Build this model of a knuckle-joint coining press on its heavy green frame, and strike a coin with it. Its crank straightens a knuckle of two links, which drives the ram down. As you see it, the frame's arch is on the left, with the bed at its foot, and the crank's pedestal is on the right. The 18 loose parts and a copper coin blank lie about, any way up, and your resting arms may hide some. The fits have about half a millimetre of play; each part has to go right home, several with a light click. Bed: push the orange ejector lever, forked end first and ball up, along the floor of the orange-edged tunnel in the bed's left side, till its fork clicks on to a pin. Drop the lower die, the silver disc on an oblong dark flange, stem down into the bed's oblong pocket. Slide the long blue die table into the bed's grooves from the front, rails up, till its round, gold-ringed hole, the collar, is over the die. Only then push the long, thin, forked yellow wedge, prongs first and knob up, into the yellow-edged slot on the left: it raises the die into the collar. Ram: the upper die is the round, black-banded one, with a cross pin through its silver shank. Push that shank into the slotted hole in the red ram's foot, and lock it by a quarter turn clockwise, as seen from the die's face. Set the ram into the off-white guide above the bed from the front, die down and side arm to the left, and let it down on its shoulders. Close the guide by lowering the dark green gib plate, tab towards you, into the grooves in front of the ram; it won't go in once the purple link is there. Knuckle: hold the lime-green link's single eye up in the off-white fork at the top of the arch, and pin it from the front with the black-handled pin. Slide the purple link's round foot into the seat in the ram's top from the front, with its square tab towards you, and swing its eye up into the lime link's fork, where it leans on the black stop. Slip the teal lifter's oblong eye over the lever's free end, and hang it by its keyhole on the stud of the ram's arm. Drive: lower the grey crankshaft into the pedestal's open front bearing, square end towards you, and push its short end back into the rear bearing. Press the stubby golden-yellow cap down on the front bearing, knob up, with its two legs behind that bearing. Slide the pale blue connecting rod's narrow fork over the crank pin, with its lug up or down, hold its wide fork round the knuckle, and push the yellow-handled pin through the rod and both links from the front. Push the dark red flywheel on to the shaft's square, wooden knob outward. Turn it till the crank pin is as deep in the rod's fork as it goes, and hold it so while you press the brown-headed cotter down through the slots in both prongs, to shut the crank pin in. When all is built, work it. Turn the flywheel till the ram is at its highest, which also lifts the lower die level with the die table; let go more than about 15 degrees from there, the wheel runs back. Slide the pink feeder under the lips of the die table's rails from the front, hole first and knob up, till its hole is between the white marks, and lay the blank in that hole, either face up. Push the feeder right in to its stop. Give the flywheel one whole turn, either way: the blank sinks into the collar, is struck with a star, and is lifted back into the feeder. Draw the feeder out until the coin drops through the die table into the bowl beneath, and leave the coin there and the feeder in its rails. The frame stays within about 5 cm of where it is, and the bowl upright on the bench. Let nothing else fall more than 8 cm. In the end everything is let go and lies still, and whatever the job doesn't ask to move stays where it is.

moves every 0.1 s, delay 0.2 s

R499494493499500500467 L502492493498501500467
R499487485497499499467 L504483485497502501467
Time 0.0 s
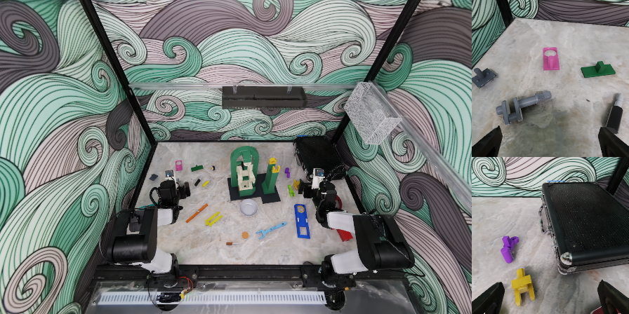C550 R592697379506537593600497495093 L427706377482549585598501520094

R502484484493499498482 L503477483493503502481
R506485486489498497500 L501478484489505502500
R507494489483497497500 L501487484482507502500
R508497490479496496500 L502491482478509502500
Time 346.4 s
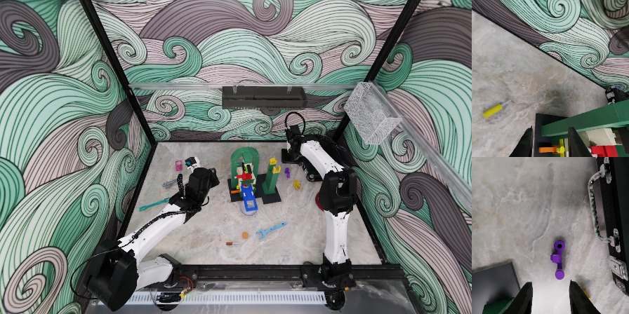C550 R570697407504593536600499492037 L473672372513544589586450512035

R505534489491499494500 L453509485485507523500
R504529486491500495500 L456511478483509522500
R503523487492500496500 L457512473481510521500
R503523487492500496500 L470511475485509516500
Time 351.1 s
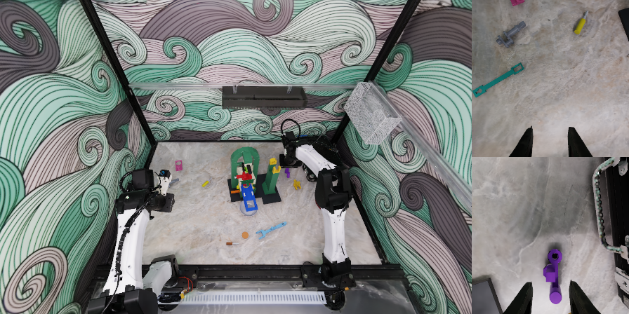C550 R571708409510594534599491493037 L434677339506588547599500487035

R503525499496500498500
R503523498496500498500
R503523498496500498500
R503522497496500498500
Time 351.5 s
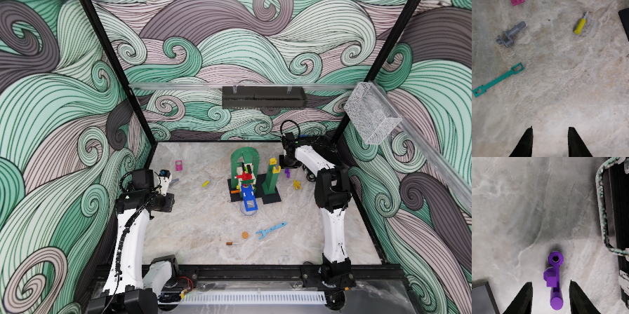C550 R571709409510593534599491493037 L434677339506588547599500487035

R502523497495500498500
R502521496495500498500
R502514497497499498500
R501504499
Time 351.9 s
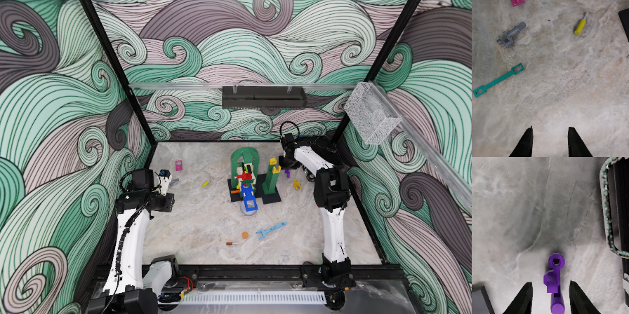C550 R571714409511594531599490493037 L434677339506588547599500487035

R501497500
R500495502
R500496501
R499496501
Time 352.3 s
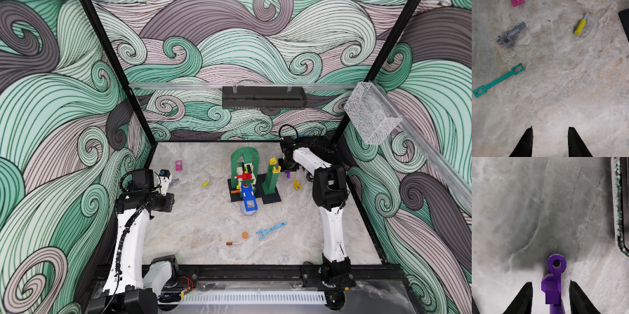C550 R572716408512595530599489494037 L434677339506588547599500487035

R500496501
R500496501
R500496501
R499496501
R500496501
R500496501501501501462
R500496501500501500462
R499496500500500500484
R499498500500500500490
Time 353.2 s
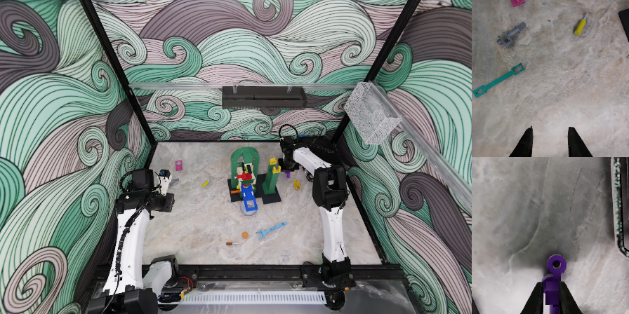C550 R572715409512594531599489494010 L434677339506588547599500487035

R500498500500500500490
R500497501500501501490
R500498501
R499498501
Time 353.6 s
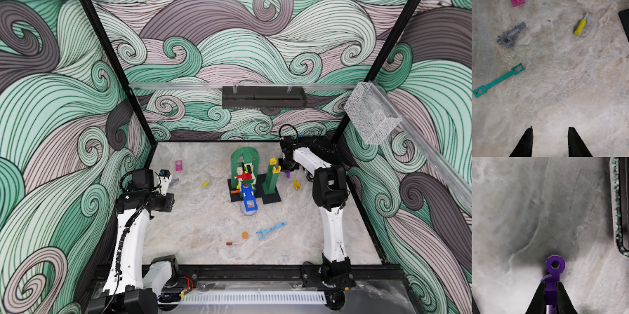C550 R572715408513595530599489494010 L434677339506588547599500487035

hold
hold
hold
hold
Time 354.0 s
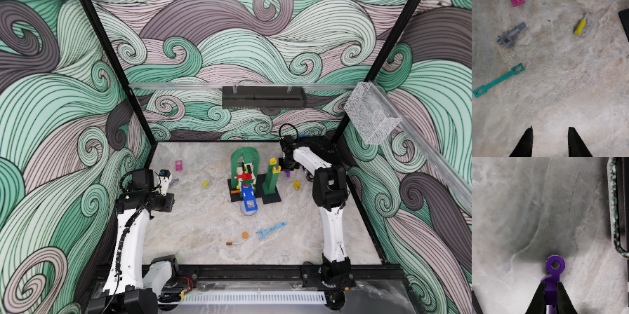C550 R572714409513594530599489494010 L434677339506588547599500487035

hold
R499499500
R499497500
R499493500
R500489499
R504476495500499499490
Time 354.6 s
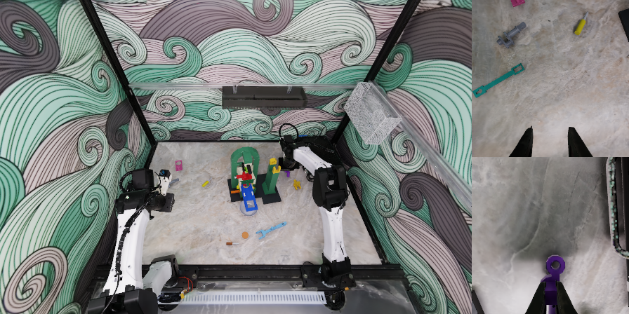C550 R572714409513594530599489494010 L434677339506588547599500487035

R510464491
R522454478501496497490
R533446469503494495490
R535456460503492493490
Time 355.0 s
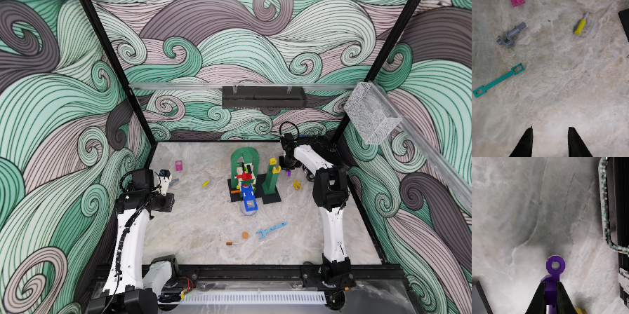C550 R573707407513595530599488494010 L434677339506588547599500487035

R531472457501491492490
R525488459499490491490
R514499460500488491490
R507501460502486490490
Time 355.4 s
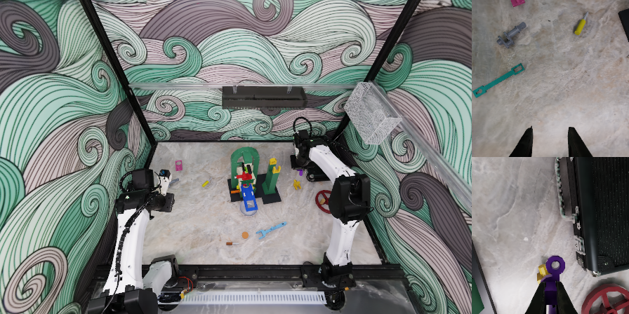C550 R582694393515593533599484499011 L434677339506588547599500487035

R502499462504486491490
R496499466506485491490
R488501468508483491490
R485505467508483490490
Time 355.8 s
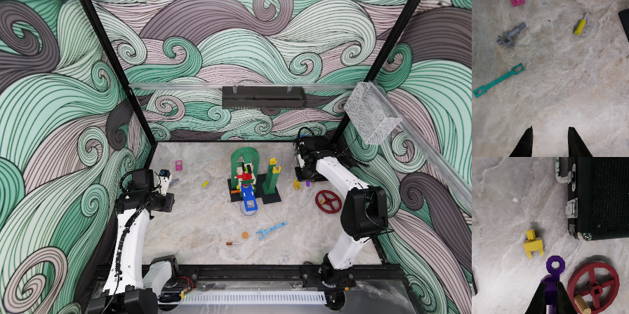C550 R585694379517592534597478510011 L434677339506588547599500487035

R492504469511484488490
R499502472514485486490
R504501476515487485490
R504499479514488485490
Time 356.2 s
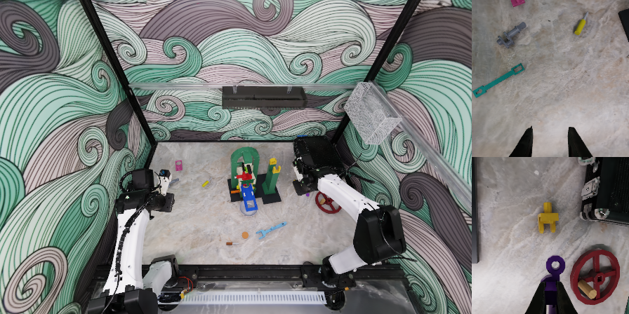C550 R581696365518588543592469524011 L434677339506588547599500487035

R498502482510488486490
R493506480506488488490
R489511478503488490490
R489515476500488491490
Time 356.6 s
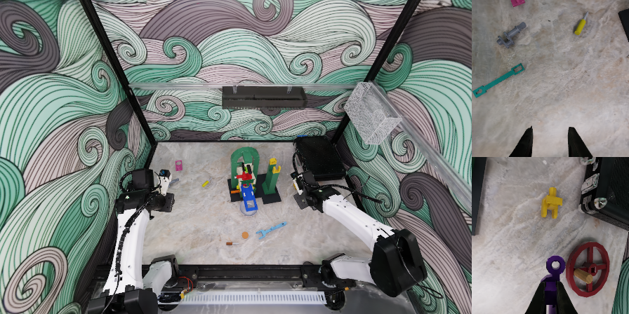C550 R579697356521582554584457532011 L434677339506588547599500487035

R490517476499489492490
R491518478498490493490
R494519479498491494490
R496519482498492494490
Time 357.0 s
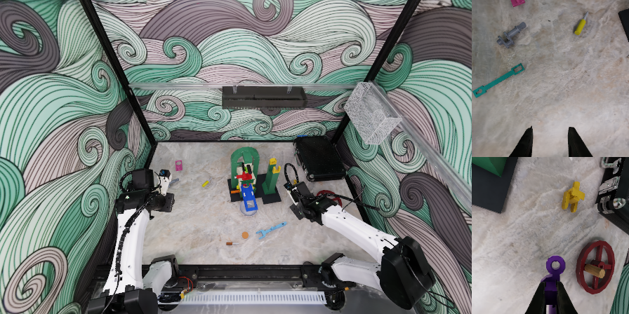C550 R574701348519581555577453543011 L434677339506588547599500487035

R499515488499495495490
R500513492500496496490
R501512494501497496490
R501514494500497496490
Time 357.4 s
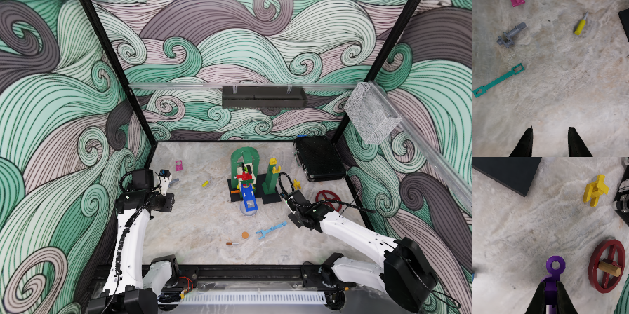C550 R573705344518583553573453550011 L434677339506588547599500487035

R501511495501497497490
R501511498501498497490
R502512498501498497490
R502513498501498497490
